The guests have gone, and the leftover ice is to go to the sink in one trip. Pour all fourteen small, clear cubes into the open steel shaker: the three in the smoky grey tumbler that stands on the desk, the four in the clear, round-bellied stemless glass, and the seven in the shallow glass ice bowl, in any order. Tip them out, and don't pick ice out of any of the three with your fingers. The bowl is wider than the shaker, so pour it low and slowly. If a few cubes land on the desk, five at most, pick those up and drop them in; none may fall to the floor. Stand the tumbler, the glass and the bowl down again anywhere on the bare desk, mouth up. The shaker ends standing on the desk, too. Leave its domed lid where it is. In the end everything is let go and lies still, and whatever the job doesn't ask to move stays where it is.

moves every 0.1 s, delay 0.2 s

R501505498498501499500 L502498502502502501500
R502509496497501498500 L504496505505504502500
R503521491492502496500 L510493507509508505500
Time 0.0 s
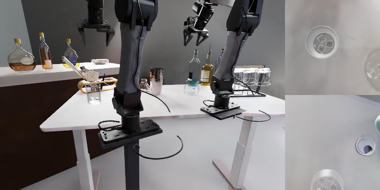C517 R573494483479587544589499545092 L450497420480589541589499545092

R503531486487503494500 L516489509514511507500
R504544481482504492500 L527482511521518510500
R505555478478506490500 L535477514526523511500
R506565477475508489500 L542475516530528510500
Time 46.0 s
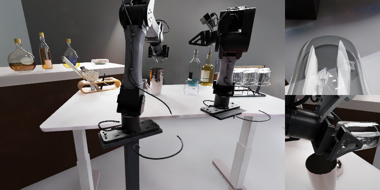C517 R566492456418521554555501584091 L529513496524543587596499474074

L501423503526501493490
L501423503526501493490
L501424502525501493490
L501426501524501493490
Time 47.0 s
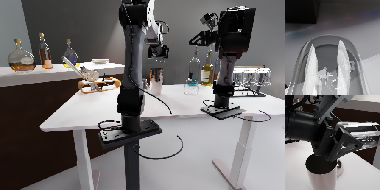C517 R566492456418521554555501584092 L529513495524541588596499474074

L500436497529501492490
L499453493530502492490
L499468491531502492490
L499475489530502493490
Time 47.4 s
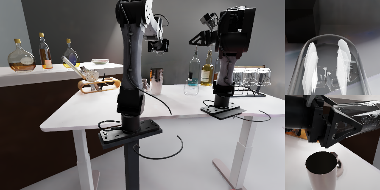C517 R566492456418521554555501584092 L528500493526525593596499473074

L498471489530502493490
L499465492529501493490
L499464494528501493490
L499466495527501494490
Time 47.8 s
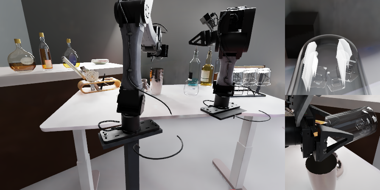C517 R566492456418521554555500584092 L527506490527512596596499473074

L499473495524501494490
L499478495523500495490
L498483495522500495490
L498487494520500496490
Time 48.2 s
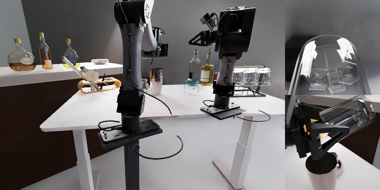C517 R566492456418521554555500584092 L527501488528496596596499472074

L498488493520500496490
L498487492520500496490
L497488491520500496490
L497492492517499496490
